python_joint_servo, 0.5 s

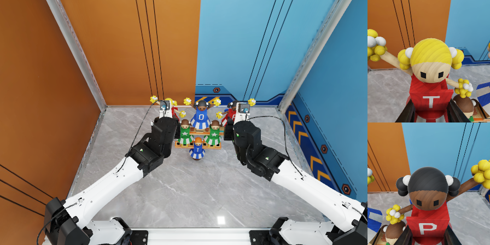R joints 42 72 65 -12 42 13, 357 -135 332, 97 -3 -24, -3 -100 0, 40. L joints -41 74 67 -12 -37 -11, 366 121 333, 96 -5 -26, -5 -100 -1, 40. Camera -122 63 883, 64 0 -77, 0 -100 0
right.servo_j([0.735, 1.254, 1.141, -0.204, 0.736, 0.225])
right.gripper.move(0.040)
left.servo_j([-0.716, 1.292, 1.176, -0.210, -0.638, -0.200])
left.gripper.move(0.040)

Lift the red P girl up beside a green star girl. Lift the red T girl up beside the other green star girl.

right.servo_j([0.736, 1.254, 1.141, -0.204, 0.740, 0.225])
right.gripper.move(0.000)
left.servo_j([-0.720, 1.279, 1.146, -0.187, -0.641, -0.206])
left.gripper.move(0.000)
